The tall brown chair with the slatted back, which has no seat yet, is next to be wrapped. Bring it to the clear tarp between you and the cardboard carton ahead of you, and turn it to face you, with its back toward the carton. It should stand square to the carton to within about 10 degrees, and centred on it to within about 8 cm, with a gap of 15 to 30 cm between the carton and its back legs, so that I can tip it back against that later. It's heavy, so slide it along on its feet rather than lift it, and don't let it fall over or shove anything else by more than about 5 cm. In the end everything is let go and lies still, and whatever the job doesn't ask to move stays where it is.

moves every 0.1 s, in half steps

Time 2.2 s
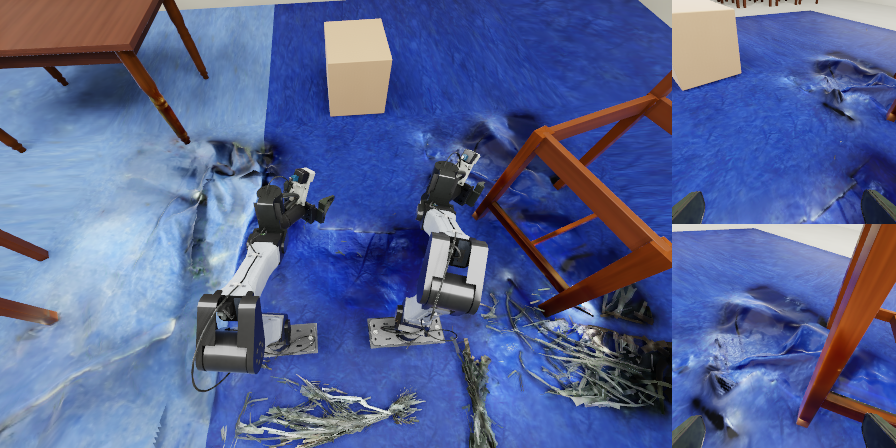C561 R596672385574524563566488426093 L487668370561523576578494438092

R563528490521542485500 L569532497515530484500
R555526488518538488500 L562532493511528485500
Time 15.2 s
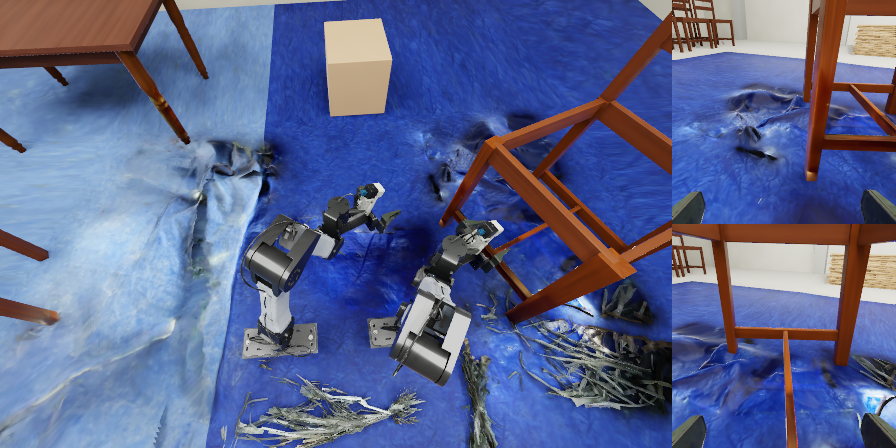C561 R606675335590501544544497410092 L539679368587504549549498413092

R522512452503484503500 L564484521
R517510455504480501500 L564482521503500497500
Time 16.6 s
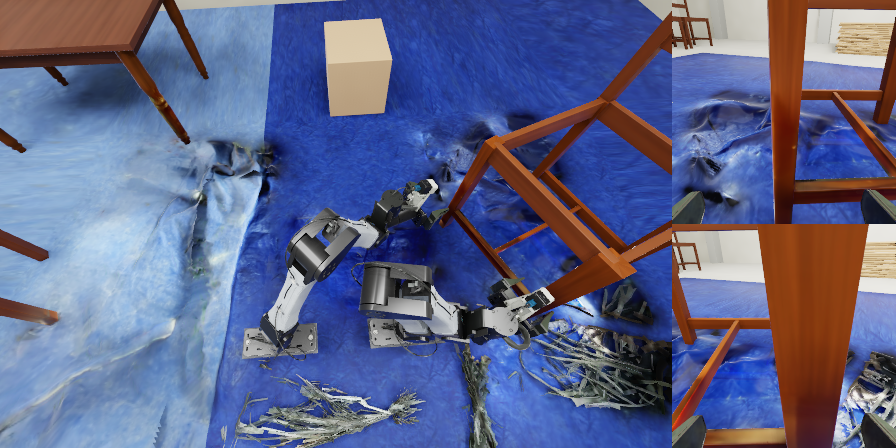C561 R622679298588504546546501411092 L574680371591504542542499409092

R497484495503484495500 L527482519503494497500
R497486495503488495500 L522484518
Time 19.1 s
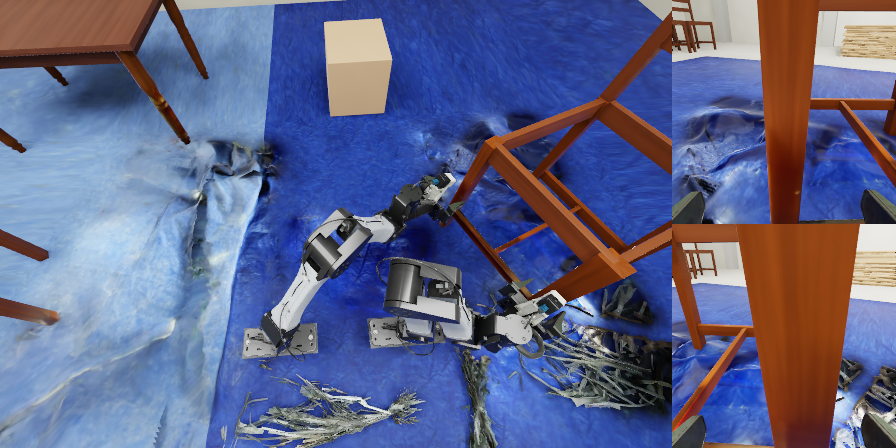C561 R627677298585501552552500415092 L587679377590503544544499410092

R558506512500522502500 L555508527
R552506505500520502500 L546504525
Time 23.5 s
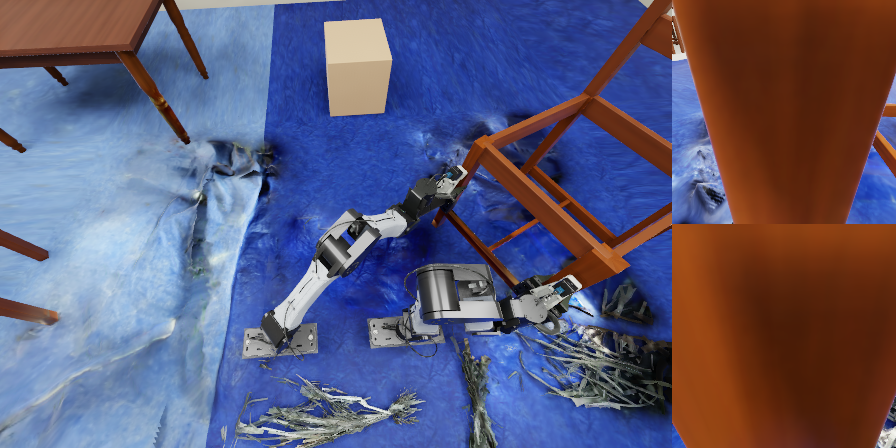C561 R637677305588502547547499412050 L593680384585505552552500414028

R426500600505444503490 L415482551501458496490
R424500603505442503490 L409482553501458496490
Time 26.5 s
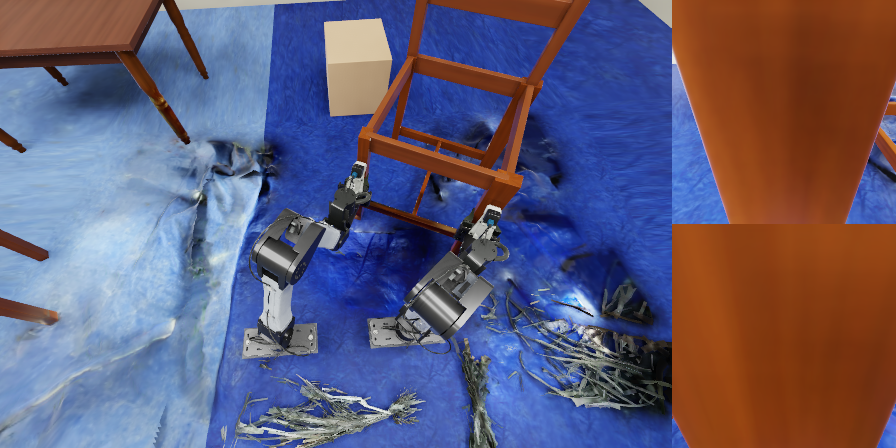C561 R600677357542502591591497458050 L517680394534507594594500466028

R377500574502434508490 L362476485508442498490
R377500572502434508490 L363476481510442498490
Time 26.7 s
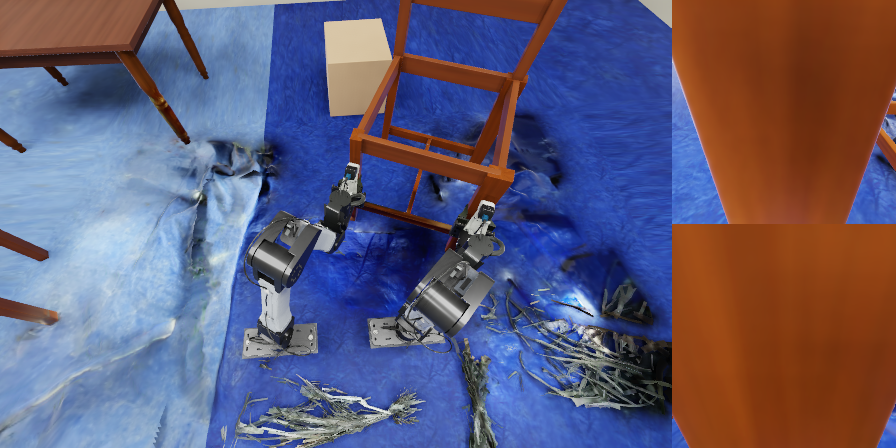C561 R596677361537502593593497463050 L511680393528507596596500471028

R378500568502434508490 L364476477510442500490
R377500566500432508490 L365476472510442500490
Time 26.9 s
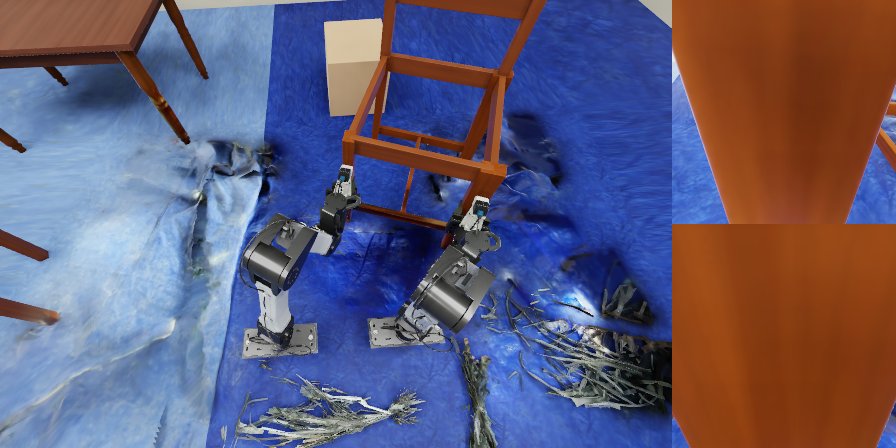C561 R594677364532501595595497468050 L507680392524507597597500476028

R377500564500432508490 L366474466510442500490
R376500562500432508490 L367476462508440500490
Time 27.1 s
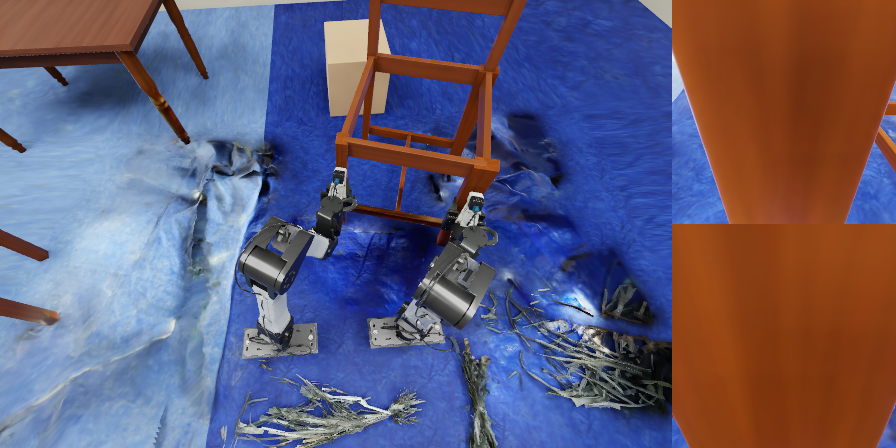C561 R589677368525502597597497475050 L501680389517507598599500483028

R376500560500432508490 L368476457508440500490
R376500560500432508490 L371474453511438502490
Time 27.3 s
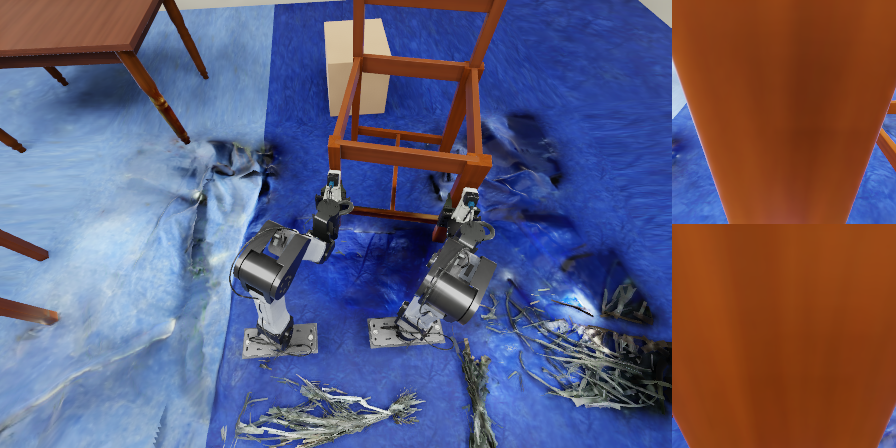C561 R585677372518502598598497482050 L496680387510508599600500490028

R379500557500434508490 L374474448511438502490
R384500558500434508490 L381474442511438502490
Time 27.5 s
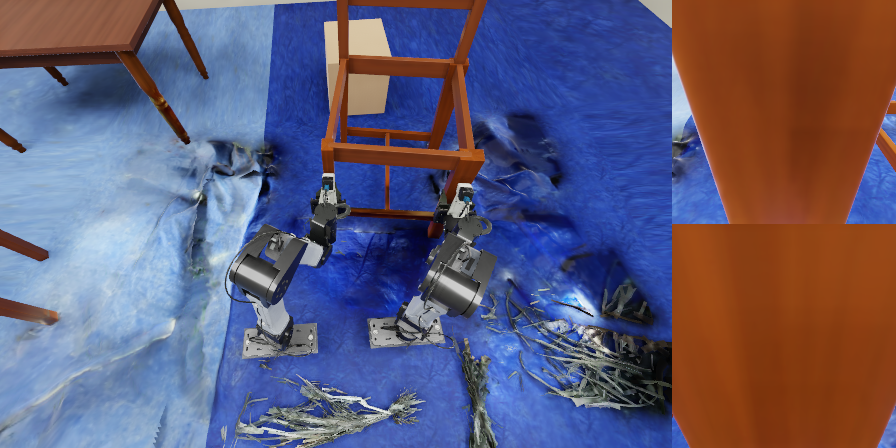C561 R582677376510502599599497490050 L491680384503508600600500497028

R390500557500434508490 L388474437511436502490
R399500555498436509490 L399474434511438504490
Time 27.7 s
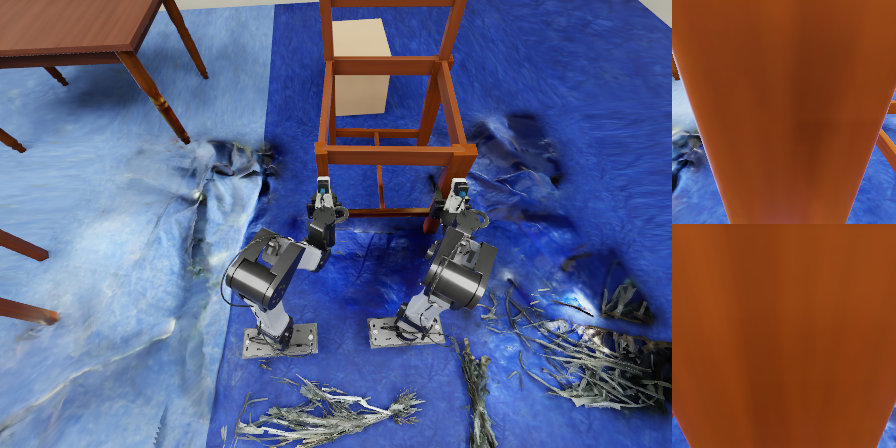C561 R578677381502501600600497498050 L487680381495507600600500505028

R408500549498440509490 L409472432511440504490
R414502539498446509490 L417474438509444504490
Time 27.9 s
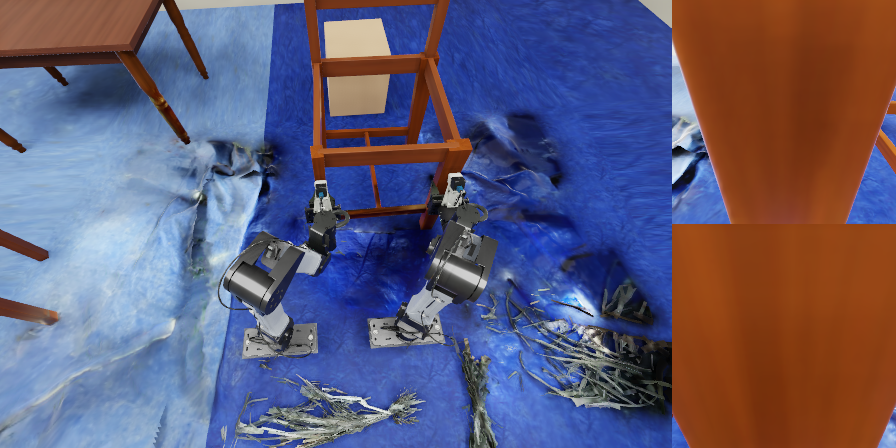C561 R575677385495501600600497506050 L484680378488507599599500512028

R421500530498452509490 L420474446509448504490
R443500512498466509490 L441476466510466506490
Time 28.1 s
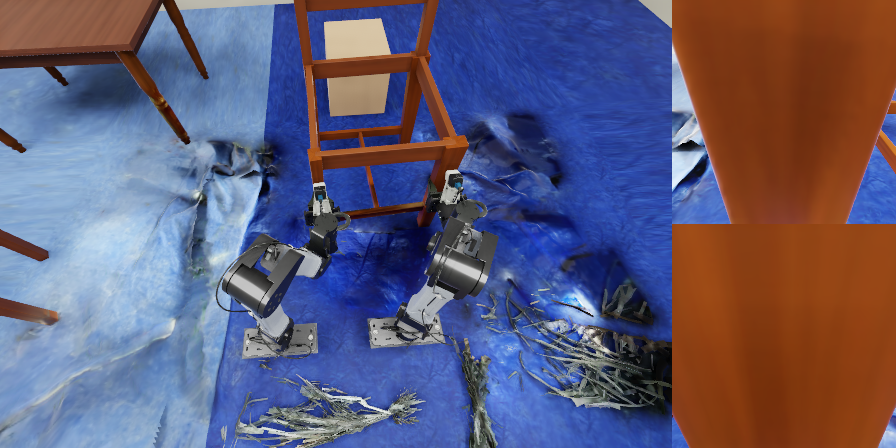C561 R574677387490501600599496510050 L483680377484507598599500516028

R461500498498478509490 L459478480510482506490
R473500490498484509490 L471482488510492506490
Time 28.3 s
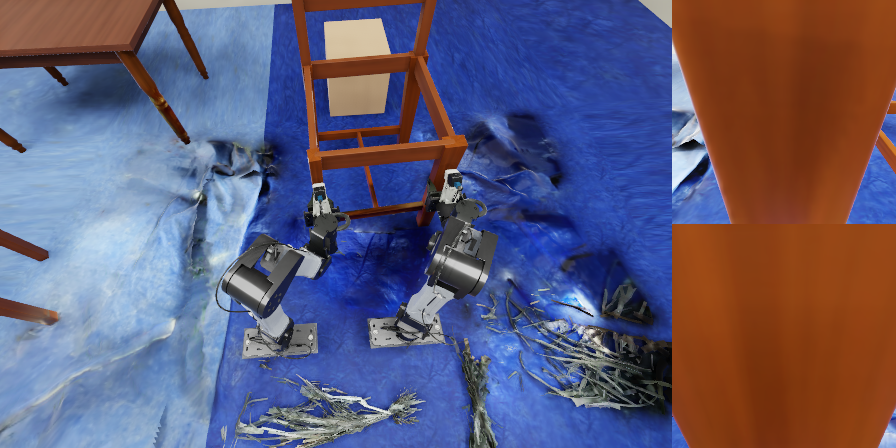C561 R573677387490502599599496510050 L483680376484507598599500516028

R473500490498486509490 L471482490509490504490
R481500486498490509490 L478484493509496504490
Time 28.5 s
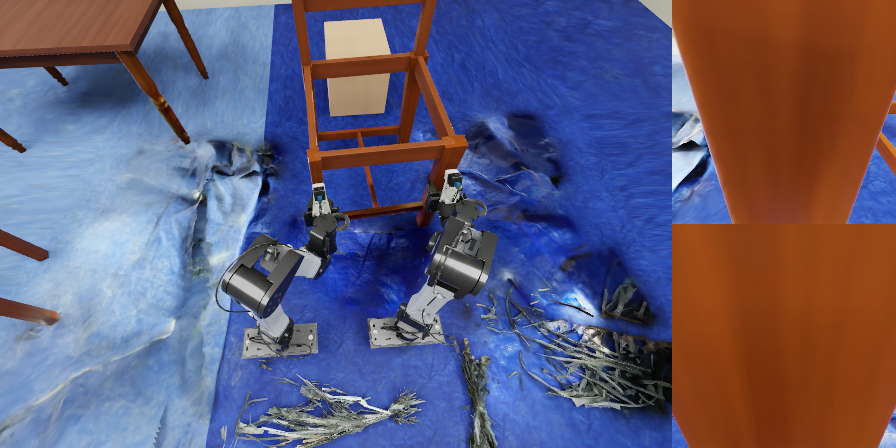C561 R573677387490502599599496510050 L483680376484507599599500516028

R486500485498492509490 L483484496510498506490
R492500481498496509490 L487486499510502506490
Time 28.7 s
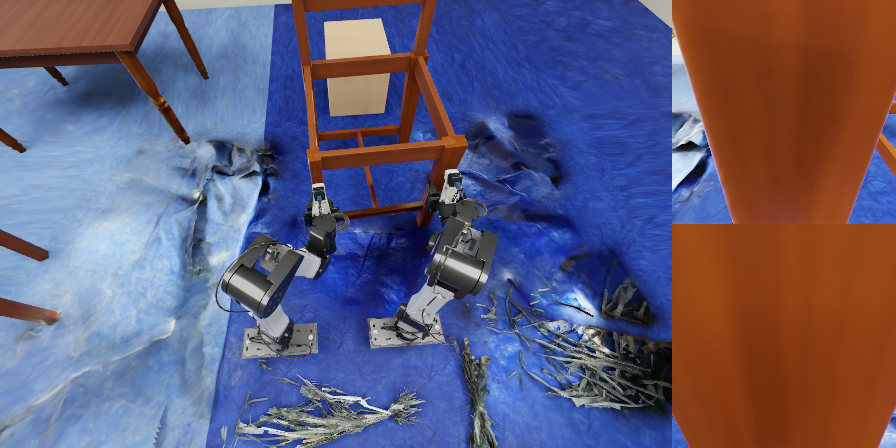C561 R573677387490502599599496510050 L483680377485507599599500515028

R497500478498498509490 L492488502509506504490
R499502478498500511490 L499490504509510504490
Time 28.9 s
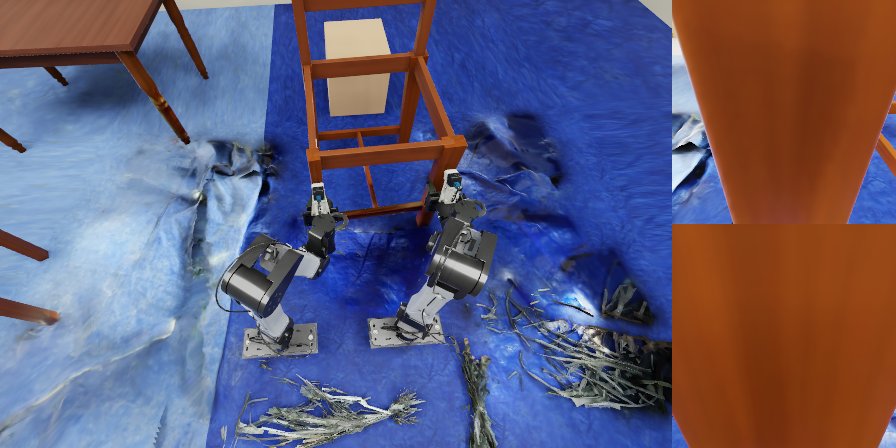C561 R573677387490502600599496510050 L482680377486506599599500514028

R507500474498504511490 L505492505509514504490
R507502476498502511490 L507492505509514504490
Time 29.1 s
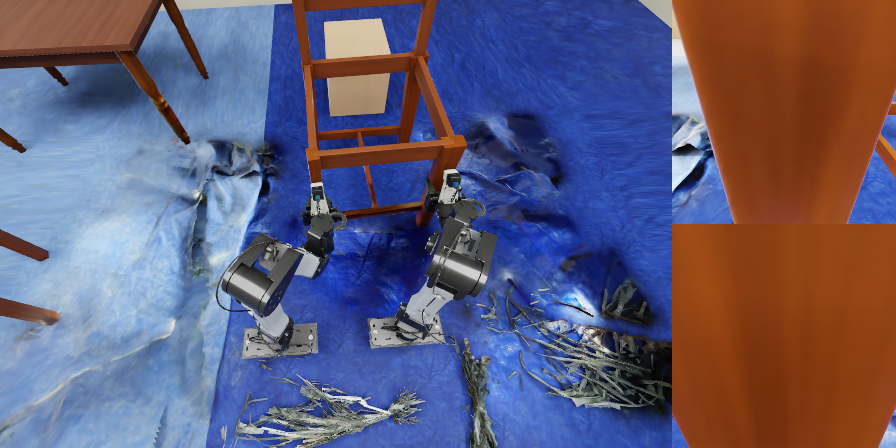C561 R573677387491502600600496509050 L482680377487506599599500513028

R507502476498502511490 L509492502507512505490
R509502477498502511490 L508492500507510505490
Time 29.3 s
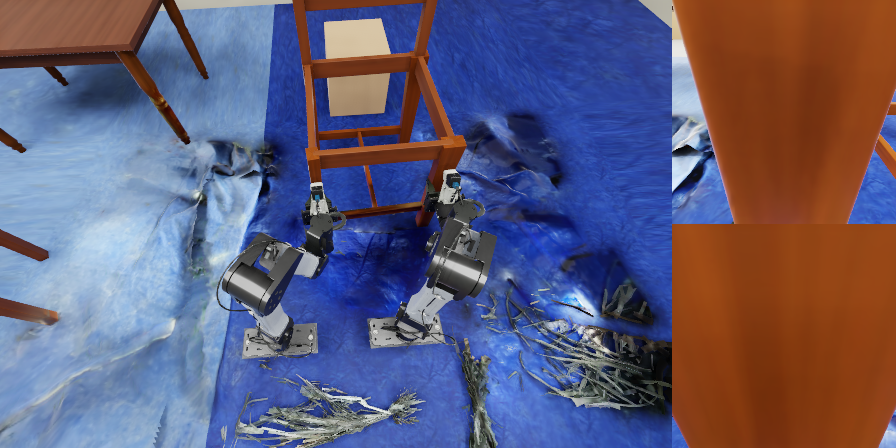C561 R572677387491502600600496509050 L482680377487506599599500513028

R509502477498502511490 L510492500507510505490
R509500477498502511490 L510492500507510505490
R509500477498500511490 L510492500507510505490
R509502477498500511490 L510492500507510505490
R509500477498502511490 L508492500507510505490
R509502477498502511490 L508492500507510505490
R509500477498500511490 L510492500507510505490
R509502477498500511490 L510492500507510505490
R509500477498500511490 L510492500507510505490
R509500477498500511490 L510492500507510505490
R509500477498500511490 L510492500507510505490
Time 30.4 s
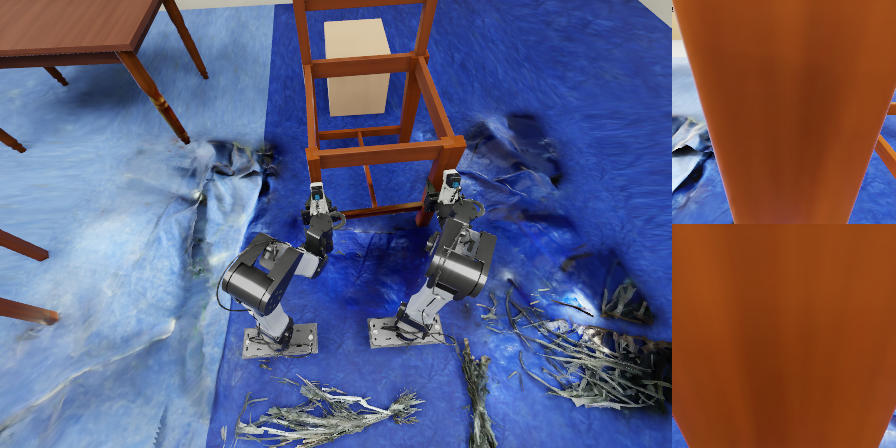C561 R572677387491502600600496509050 L482680378487506599599500513028

R509500477498500511540 L510492500507510505540
R509500477498500511540 L510492500507510505540
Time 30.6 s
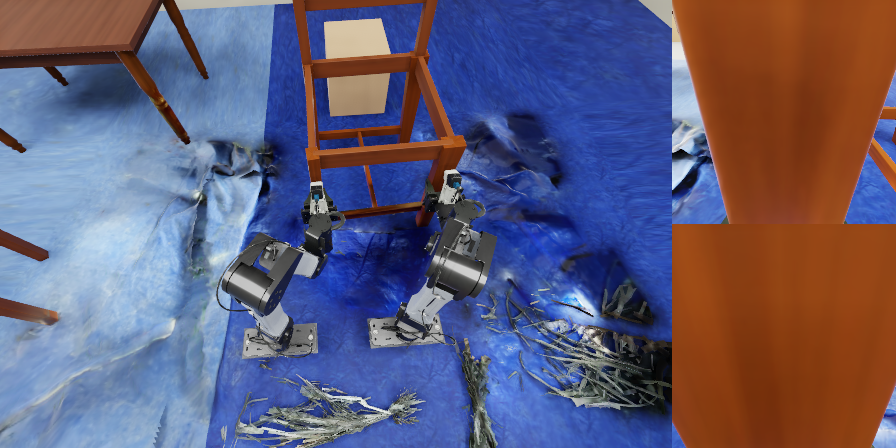C561 R574677386492502600600499508072 L484677378493502600600497507051

R507500478500500508534 L505498497504506507540
R491500486500498502505 L481524496492488512526
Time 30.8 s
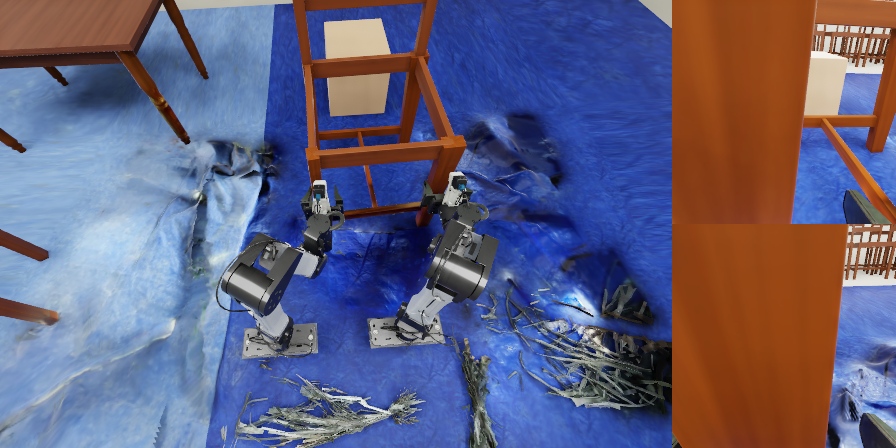C561 R575678384493502600600502507090 L487675378500499600600496500078

R490500492 L471526496492482512520
R493496497 L468524495494480510507
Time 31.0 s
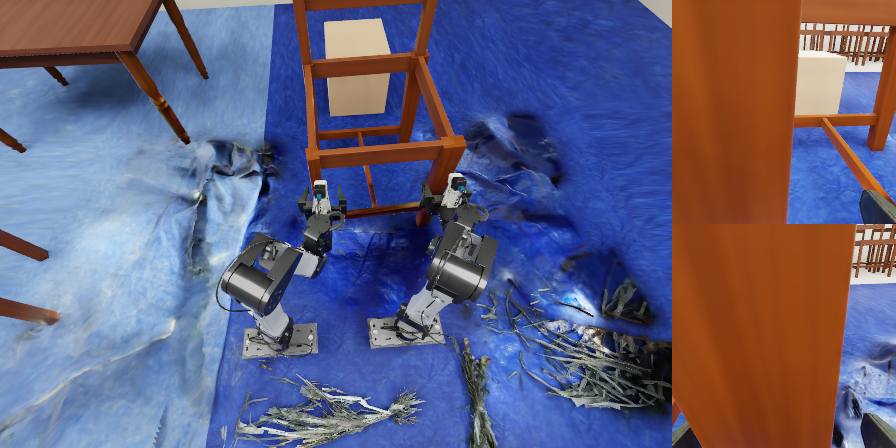C561 R574678384492502600600503508091 L487675378500499600600498500091

R496496499 L470524494493482508500
L472522496493482504500
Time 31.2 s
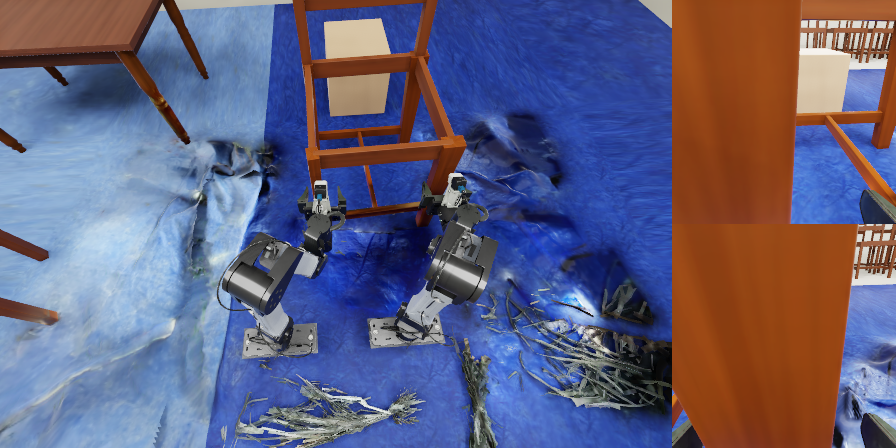C561 R574677384492502600600503508091 L486676378498500600600500502091

L476518495495486503500
R501496485 L483514477494488501500
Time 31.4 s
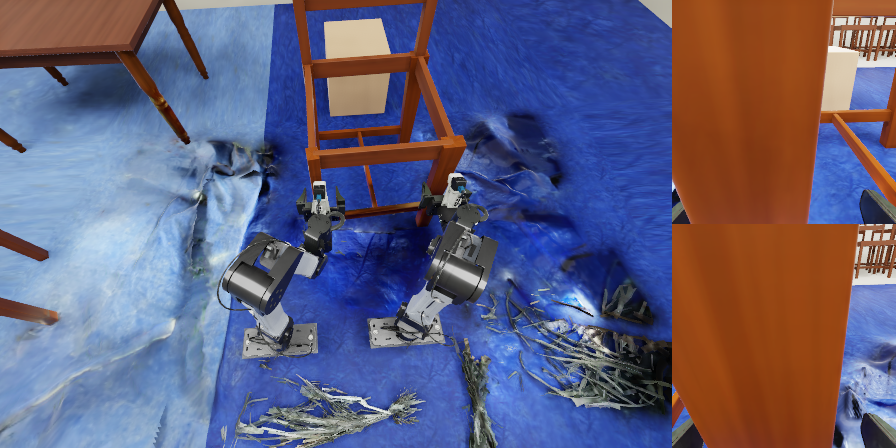C561 R574678383492502600600503508091 L485677378495501600600501505091

R501494469501500494500 L489508459496490499500
R501478451502498491500 L497486439497492497500
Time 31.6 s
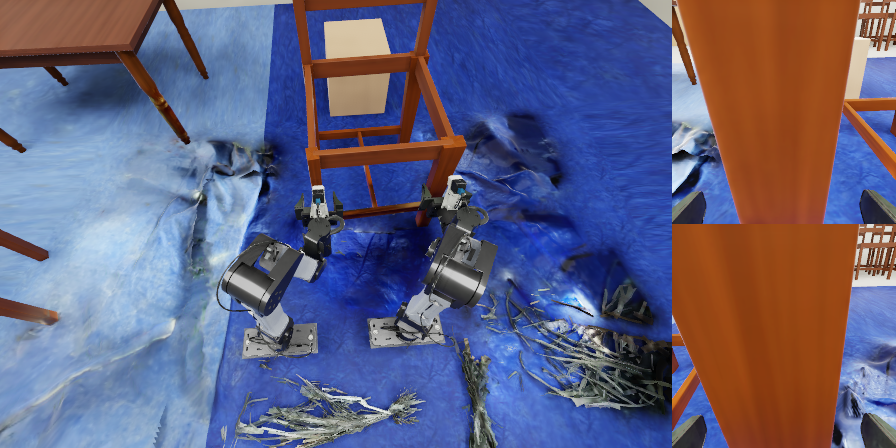C561 R574676380492502600600501508091 L483680374492505600600503508091

R503468440500498492500 L506456425500494492500
R500472453501498494500 L503452440504494491500
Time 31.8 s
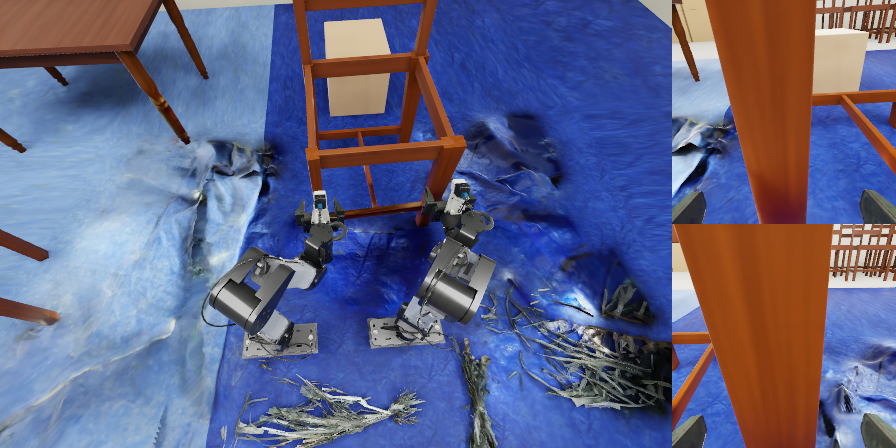C561 R574673375493501600600500507091 L484678369491506599600504508091

R498460455501496494500 L500438445508492488500
R500458453 L501438440502492491500
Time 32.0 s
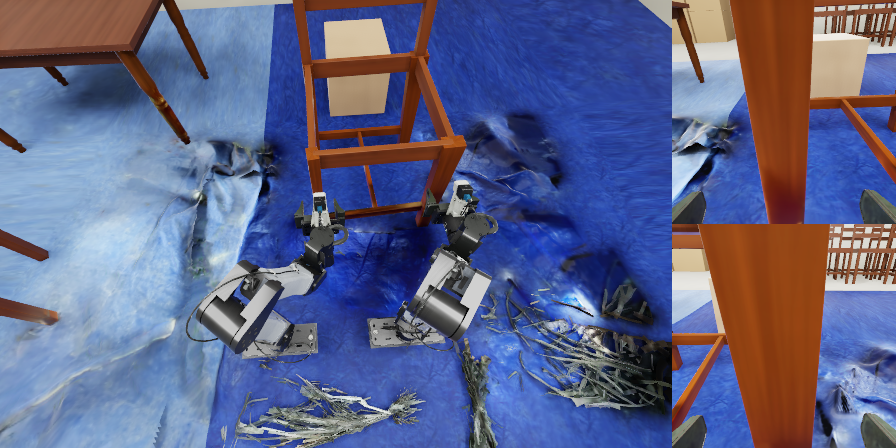C561 R575670372493502600600500507091 L484675364490507599599505510091

R502446452 L503424440506496489500
R498440462503496493500 L501414451509496486500
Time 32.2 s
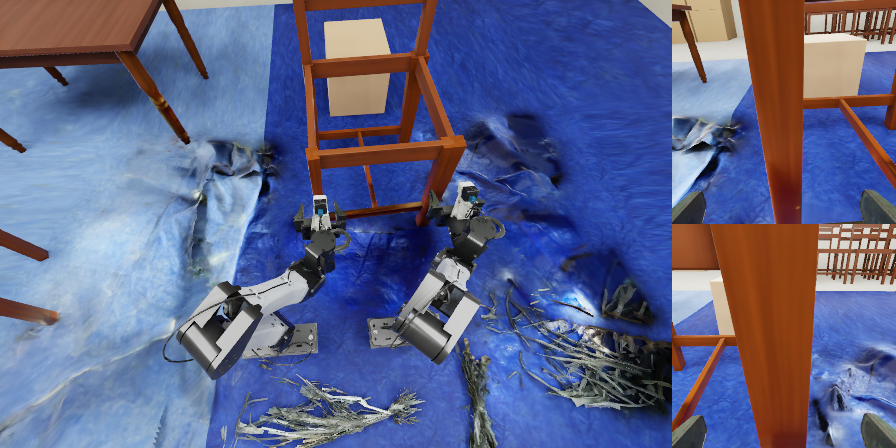C561 R575666367493503600600499507091 L484670359489508599599506510091

R500464482501496496500 L500440473510496488500
R503474495503498495500 L504454489510496488500
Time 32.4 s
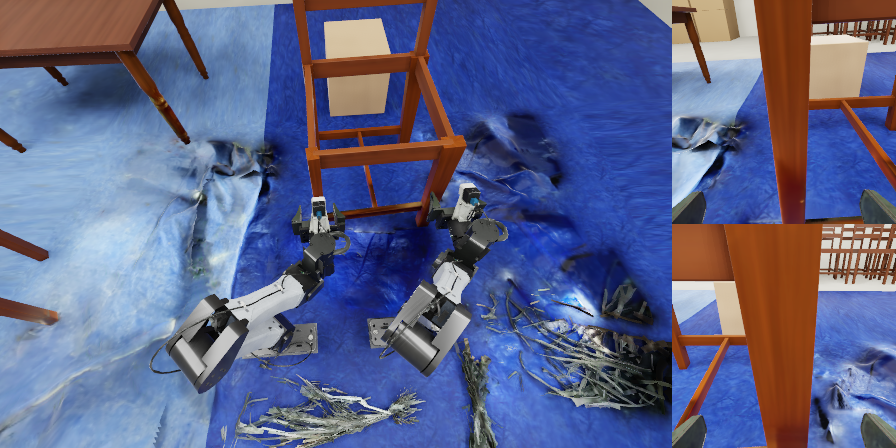C561 R574664365492503600600499508091 L484668357488508599599505512091

R505482505 L506462499510498488500
R508484507 L510464500508500488500
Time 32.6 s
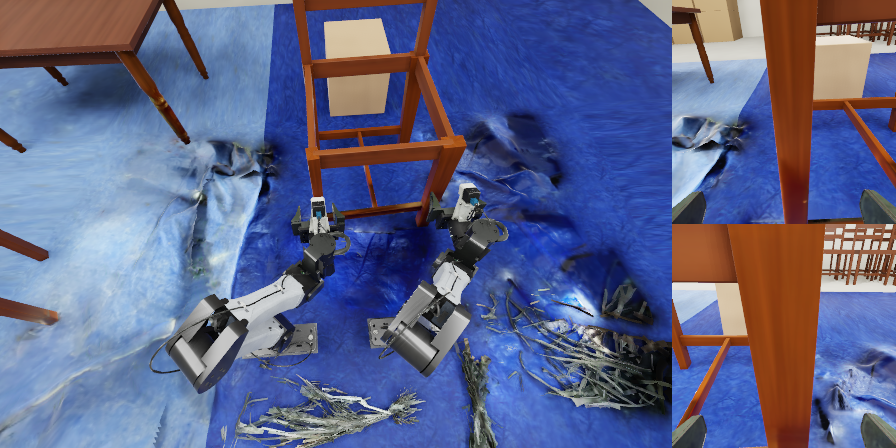C561 R574664365491502600600499509091 L483668357487508599599506513091

R508484507 L511464502508502488500
R508484507 L513464501510502488500
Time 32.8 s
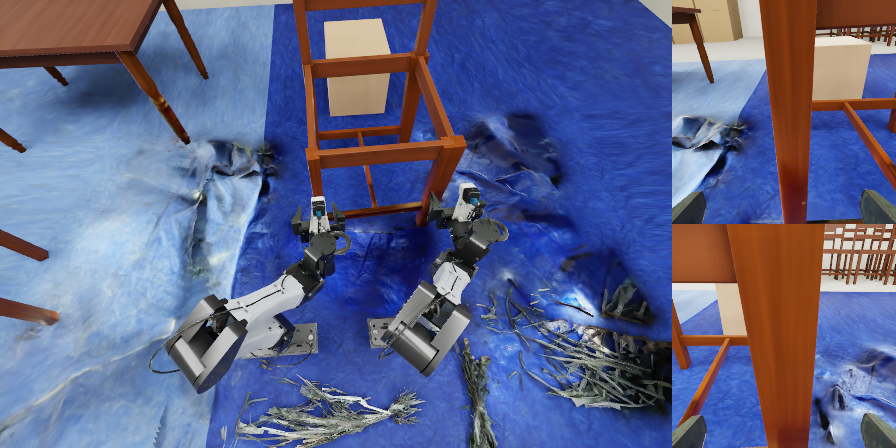C561 R574664365491502600600498509091 L484667357487507599599504513091

R507484505 L509468502508502488500
R505490505 L506482501505502493500
